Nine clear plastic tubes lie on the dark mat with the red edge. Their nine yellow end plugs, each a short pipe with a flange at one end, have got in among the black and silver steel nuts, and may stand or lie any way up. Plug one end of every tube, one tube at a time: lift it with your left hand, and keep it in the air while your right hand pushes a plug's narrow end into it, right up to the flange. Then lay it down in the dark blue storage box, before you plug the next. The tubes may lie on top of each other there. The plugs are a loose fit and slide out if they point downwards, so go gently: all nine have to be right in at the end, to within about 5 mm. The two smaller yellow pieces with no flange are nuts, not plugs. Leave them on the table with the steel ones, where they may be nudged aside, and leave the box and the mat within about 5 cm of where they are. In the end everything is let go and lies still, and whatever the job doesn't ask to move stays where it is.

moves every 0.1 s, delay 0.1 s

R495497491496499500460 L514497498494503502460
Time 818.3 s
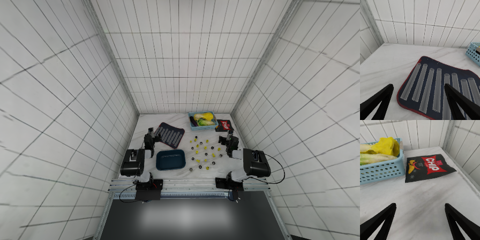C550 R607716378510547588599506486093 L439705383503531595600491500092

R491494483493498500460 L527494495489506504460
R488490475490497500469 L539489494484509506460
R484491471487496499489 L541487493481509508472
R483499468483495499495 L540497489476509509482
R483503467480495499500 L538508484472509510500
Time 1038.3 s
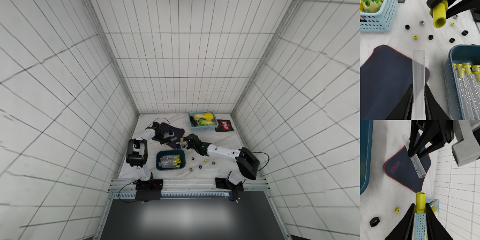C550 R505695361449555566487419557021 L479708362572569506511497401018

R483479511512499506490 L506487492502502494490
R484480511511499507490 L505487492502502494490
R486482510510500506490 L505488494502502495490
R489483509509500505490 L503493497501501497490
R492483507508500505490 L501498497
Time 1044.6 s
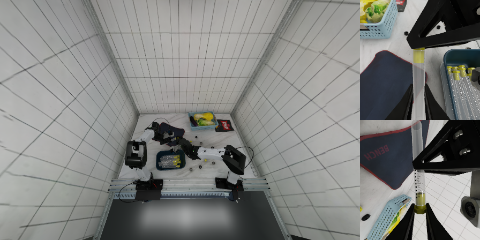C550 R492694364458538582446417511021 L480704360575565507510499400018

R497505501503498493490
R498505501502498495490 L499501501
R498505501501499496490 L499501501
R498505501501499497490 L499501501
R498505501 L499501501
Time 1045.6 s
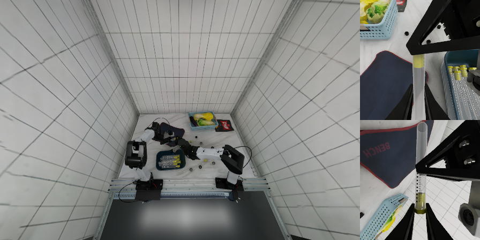C550 R491695364458537583440420506021 L480705361575566507510500400018

R500503499
R501503499499500499534
R501502499499500499534
R503500495499500499523
R506495490 L498500502
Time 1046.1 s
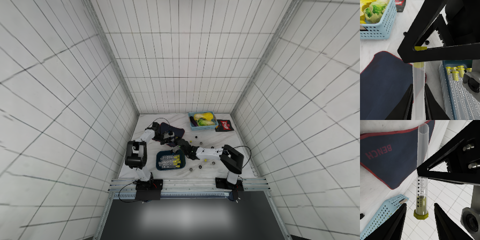C550 R491696364458538582440420506053 L481704360576565506509498400018

R511490482 L498500503
R518485475 L498500503
R533482480501505501500 L497493501
R544479490501509502500 L495485499
R552483500501513502500 L493475489500500505490
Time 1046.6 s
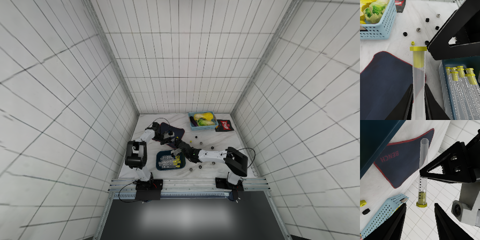C550 R494694357456539581439421505053 L481704359576565505509498400018

R554487503500515501500 L491466480501500509490
R544492504499513501500 L491473482501500510490
R544494505499513501500 L489483473499500513490
R546494504499513501500 L488494465496499517490
R544495503500513500500 L489499465496499517490
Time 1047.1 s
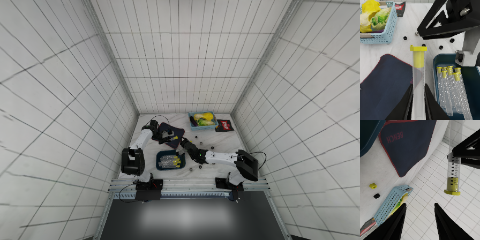C550 R506690357465538585440421511053 L479692354572569507509501400018

R546492503500513501500 L488505460496499518490
R547493503500514501500 L487514456494498520490
R544495502500513501500 L487519461493497518490
R546495502500513500500 L487525463494496519490
R548496502500514500500 L486531466496496520490
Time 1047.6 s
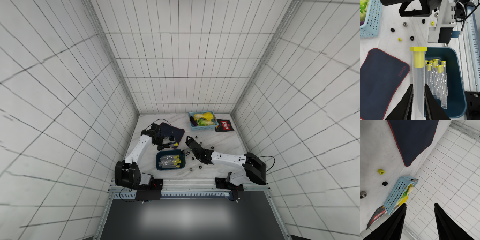C550 R519688358475538589442420517053 L478690339559580505507501400018

R545497502499513500500 L487532471496496519490
R546496502500513501500 L487536479498496519490
R546497501500513500500 L487540486499495519490
R544499500500512500500 L488540490500495518490
R538498499500512500500 L489536496501495517490
